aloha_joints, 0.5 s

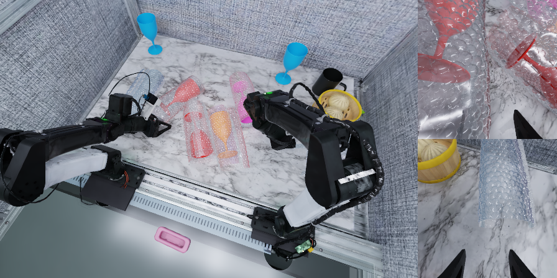R joints 34 100 65 -70 43 109, 274 -261 103, 23 -67 -70, -94 -34 1, 50. L joints -1 57 8 2 33 3, 227 208 42, 56 -56 -61, -43 -83 37, 54. Camera -91 -80 710, 41 13 -90, 30 -95 0
[-0.014, 1.000, 0.141, 0.028, 0.583, 0.052, 0.58, 0.591, 1.739, 1.138, -1.216, 0.753, 1.900, 0.54]

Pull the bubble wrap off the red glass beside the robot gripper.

[-0.018, 1.026, 0.140, 0.115, 0.541, 0.014, 0.21, 0.591, 1.739, 1.138, -1.216, 0.753, 1.900, 0.54]
